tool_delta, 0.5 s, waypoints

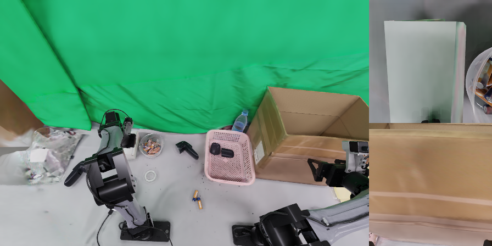R 488 508 243, 2 53 85, 100 1 -3, 92. L -275 728 445, 2 94 35, 100 0 -6, 4. Camera 817, 1 78 63, 100 -1 0

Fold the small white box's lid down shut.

R500500500 L499498520499504504499
